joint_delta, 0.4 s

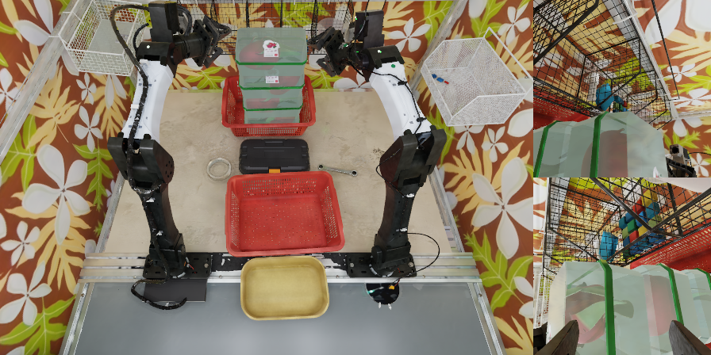R joints 11 119 127 -37 -29 58, 550 -114 341, 66 62 -42, -8 -50 -86, 70. L joints -5 116 130 -38 36 -55, 543 156 386, 67 -66 -34, -1 -47 88, 69. Camera -185 27 887, 49 1 -87, 0 -100 -1

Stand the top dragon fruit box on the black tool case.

R509491498552502513501 L494510479538487489501
